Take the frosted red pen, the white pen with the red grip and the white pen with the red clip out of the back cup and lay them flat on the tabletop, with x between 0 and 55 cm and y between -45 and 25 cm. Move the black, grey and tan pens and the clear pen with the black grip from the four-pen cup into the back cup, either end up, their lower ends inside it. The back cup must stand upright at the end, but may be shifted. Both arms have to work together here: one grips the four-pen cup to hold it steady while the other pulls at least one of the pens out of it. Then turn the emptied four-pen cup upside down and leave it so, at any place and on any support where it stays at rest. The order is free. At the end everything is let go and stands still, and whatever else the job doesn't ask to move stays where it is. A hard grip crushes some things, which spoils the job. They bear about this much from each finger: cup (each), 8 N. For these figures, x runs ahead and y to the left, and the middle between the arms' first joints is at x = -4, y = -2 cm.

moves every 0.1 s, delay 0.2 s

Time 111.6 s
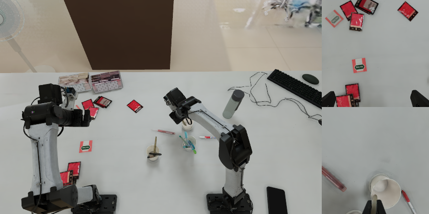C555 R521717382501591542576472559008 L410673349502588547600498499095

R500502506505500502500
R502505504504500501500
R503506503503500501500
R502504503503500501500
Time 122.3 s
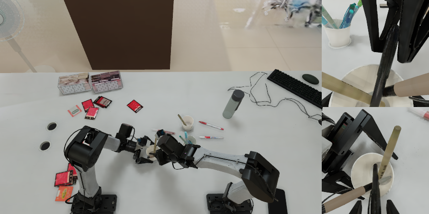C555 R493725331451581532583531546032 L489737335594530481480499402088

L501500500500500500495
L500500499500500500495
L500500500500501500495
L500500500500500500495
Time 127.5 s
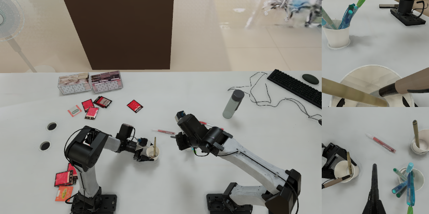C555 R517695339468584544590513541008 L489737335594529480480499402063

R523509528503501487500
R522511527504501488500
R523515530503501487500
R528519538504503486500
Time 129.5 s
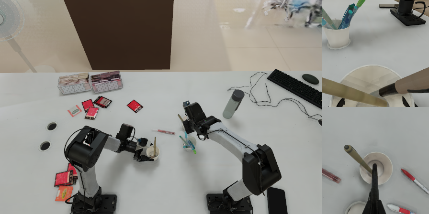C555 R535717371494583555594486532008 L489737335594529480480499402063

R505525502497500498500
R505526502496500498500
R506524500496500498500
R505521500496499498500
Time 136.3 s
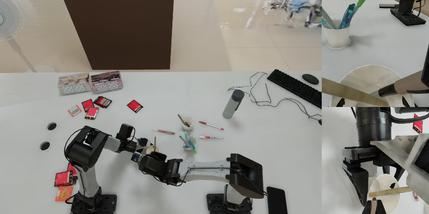C555 R483722327465571561539451578008 L489737335594529480480499402063

hold
R501491496499501499500
R501483492499501498500
R500468487499501497500
R500454483500502496500
R495441480
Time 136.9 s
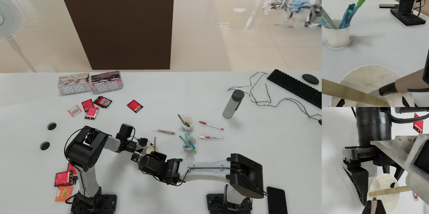C555 R483722326466572561538451579008 L489737335594530480480499402063

R492435480501502501500
R498453487
R506474494501503499500
R511491498501503497500
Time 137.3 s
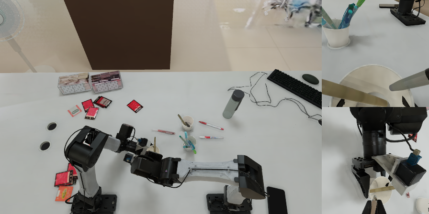C555 R478706320465572560537452580008 L489737335593530480480499402063

R508492499501502498500
R504489500
R502488500502502502500
R500487500502502503500
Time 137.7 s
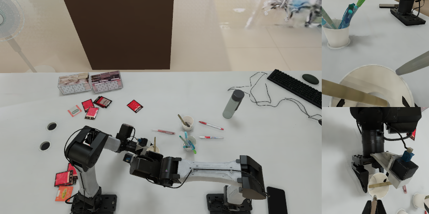C555 R480705319468574560536451580008 L489737335593530480480499402063

R498488500502501503500
R498490500501500503500
R499495500
hold
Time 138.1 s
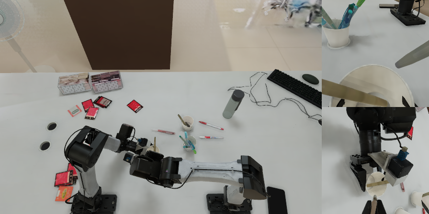C555 R480703319468572561538451578008 L489737335593530480480499402063

hold
R499502500
R499502500
R499502500
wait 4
R500502500
R500502500
R500502500
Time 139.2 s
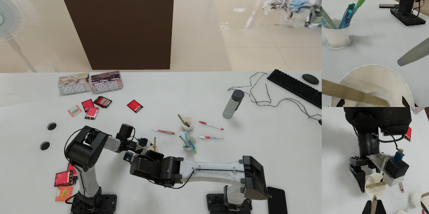C555 R480701319467572561539451578008 L489737335593530480480499402063

R500502500
R500502500
R501502500
R506499513500498500500
R512496526499495502500
R517493534499494503500
R519487538499493505500
R515484534499491506500
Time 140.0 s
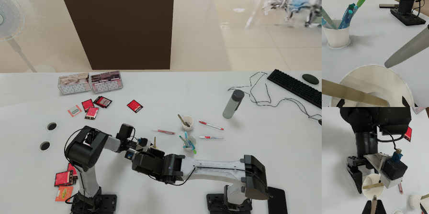C555 R482702324467572560538451579008 L489737335594530480480499402063

R514487533498490506500
R507493520498491504500
R509495519498491504500
R513495520498491504500
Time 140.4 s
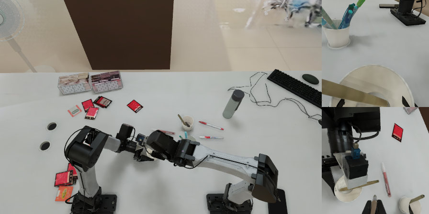C555 R489698338462571559538455580008 L489737335594530480480499402063

R519494526498491505500
R515492520499494505500
R514493516499492505500
R517496515499491505500
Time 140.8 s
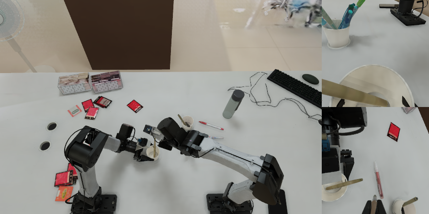C555 R496697347458572556537457583008 L489737335594530480480499402063

R525498520498491506500
R519497516499494505500
R517497511499492506500
R518498509499490506500
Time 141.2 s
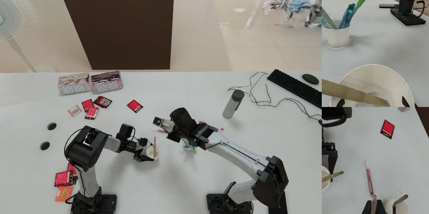C555 R504697355455571554537460584008 L489737335594530480480499402063

R528499513499491507500
R522498511500493505500
R519498507500491506500
R520500506500490506500
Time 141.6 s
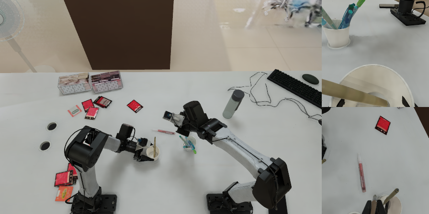C555 R514698362451571551536463586008 L489737335594530480480499402063

R529502509499491507500
R522501506499493505500
R519502504499491505500
R520505504498491505500
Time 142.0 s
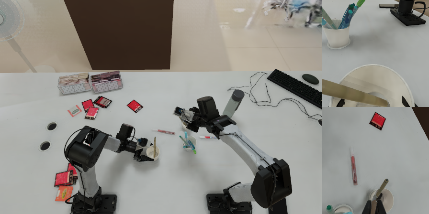C555 R524698367447569550536465587008 L489737335594530480480499402063

R523508506497492505500
R518511506496495503500
R505511501496496502500
R499518503498496502500
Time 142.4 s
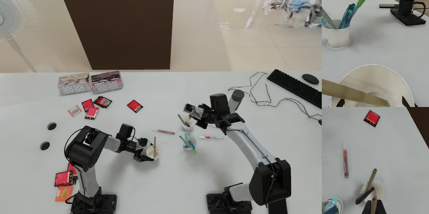C555 R533698371444567549535465587008 L489737335594530480480499402063

R499527507499497503500
R500538509499497503500
R503541509499498502500
R502531509500498503500
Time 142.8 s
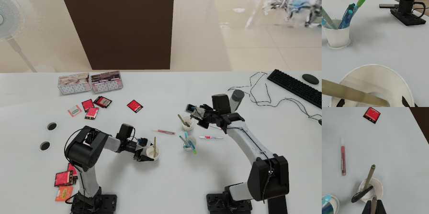C555 R535704373443567548533465588008 L489737335594530480480499402063

R500521508501498503500
R499517506501498503500
R499516503499498503500
R499517501498498503500
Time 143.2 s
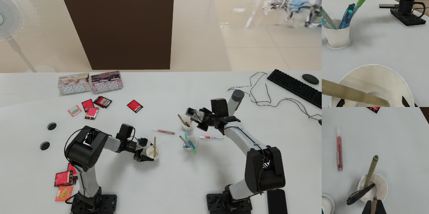C555 R536713375444568548534466588008 L489737335594530480480499402063

R499516500498498503500
R499516499497498502500
R499516498497497502500
R500516498497498502500
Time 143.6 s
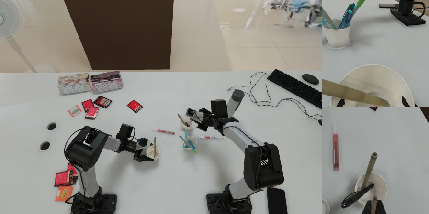C555 R537717377444567549534465587008 L489737335594530480480499402063

R500514497497498502500
R499512496497498503500
R498509497497498503500
R498508496497498503500
